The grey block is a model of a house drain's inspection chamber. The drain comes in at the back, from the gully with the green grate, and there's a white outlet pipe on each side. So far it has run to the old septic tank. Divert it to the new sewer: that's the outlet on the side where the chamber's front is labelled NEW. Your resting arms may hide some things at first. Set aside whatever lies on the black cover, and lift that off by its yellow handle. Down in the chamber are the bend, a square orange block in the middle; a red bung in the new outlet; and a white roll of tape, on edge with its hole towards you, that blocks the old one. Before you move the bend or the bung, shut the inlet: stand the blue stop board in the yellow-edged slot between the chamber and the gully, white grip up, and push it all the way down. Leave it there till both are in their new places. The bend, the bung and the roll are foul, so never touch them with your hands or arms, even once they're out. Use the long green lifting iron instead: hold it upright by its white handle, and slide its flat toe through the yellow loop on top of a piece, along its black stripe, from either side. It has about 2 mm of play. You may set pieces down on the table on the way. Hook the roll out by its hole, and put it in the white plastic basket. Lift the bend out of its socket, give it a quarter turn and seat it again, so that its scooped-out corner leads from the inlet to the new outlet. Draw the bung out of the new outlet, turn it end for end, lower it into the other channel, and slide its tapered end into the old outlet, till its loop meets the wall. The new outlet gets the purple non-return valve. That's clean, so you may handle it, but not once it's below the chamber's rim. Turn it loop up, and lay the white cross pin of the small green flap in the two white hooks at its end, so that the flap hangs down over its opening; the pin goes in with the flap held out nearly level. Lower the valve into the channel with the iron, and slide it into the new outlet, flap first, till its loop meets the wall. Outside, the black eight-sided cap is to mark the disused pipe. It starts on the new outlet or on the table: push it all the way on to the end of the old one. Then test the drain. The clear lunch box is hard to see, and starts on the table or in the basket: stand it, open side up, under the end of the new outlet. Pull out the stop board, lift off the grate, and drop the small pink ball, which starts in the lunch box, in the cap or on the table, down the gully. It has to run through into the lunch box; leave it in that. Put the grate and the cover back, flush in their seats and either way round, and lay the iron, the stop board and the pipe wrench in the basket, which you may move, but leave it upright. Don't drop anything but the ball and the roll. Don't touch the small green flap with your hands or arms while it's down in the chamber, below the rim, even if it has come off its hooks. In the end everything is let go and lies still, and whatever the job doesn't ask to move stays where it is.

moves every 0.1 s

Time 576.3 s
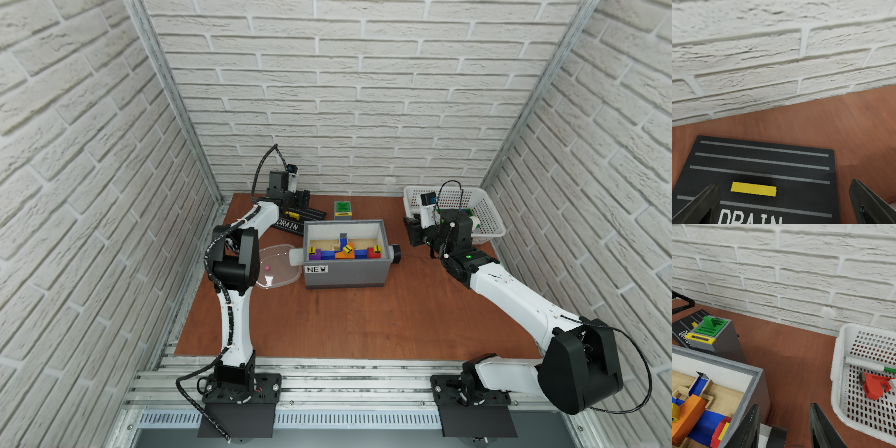C550 R560653386468533589594500534036 L468680437523555580596498474089

L487505511512507500500
L488503511512507500500
L488506510512508499500
L487510509512508499500
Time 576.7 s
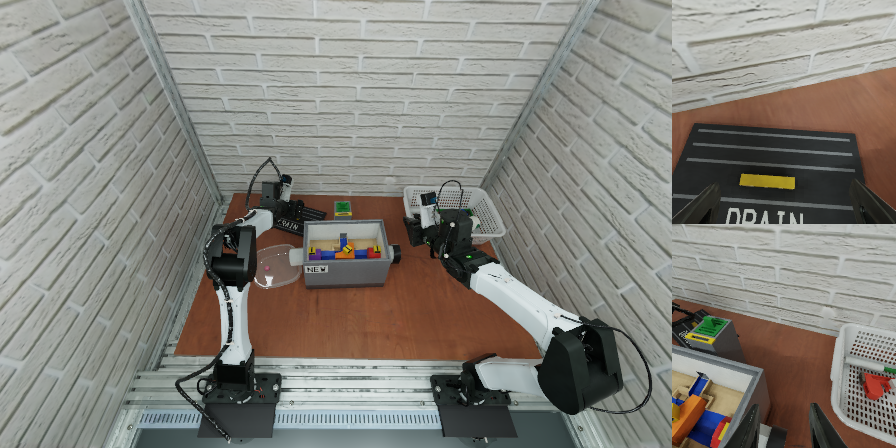C550 R560653386468533589594500534036 L462692437527556578595497470089

L486510507511507500500
L488507507511506501500
L495495508512505501500
L500486510513504501500
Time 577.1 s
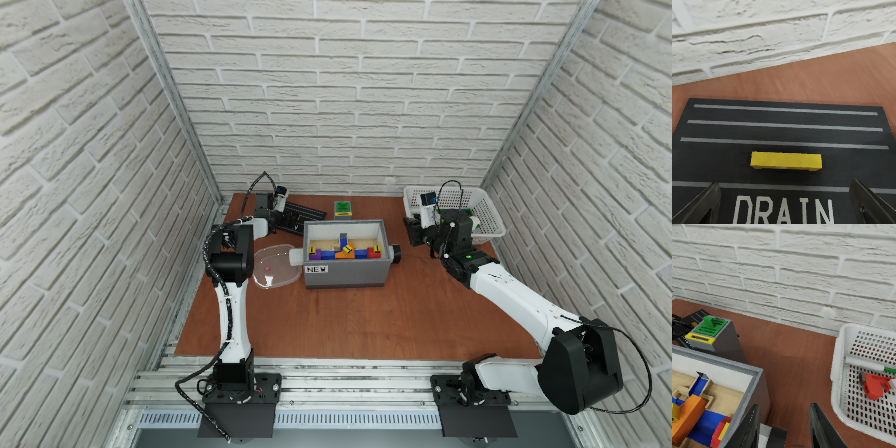C550 R560653386468533589594500534036 L457703436529558576594496467089

L503478511513504500500
L503475511512503500500
L503475510511502500500
L502475510510502500500
